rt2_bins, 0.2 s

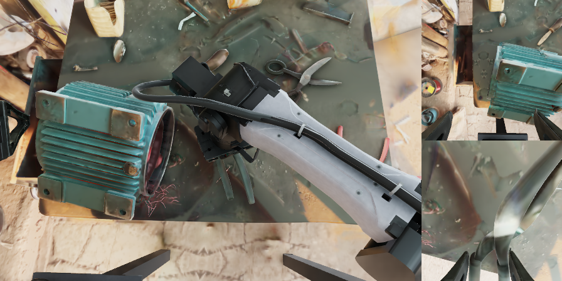R 310 43 80, 2 4 -100, 38 -92 -3, 44. L 279 354 306, 46 1 -89, -1 -100 -2, 92. Camera 155 52 658, 28 3 -96, 2 -100 -2

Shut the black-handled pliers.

0 128 128 121 127 129 124 255 128 128 128 128 128 128 0
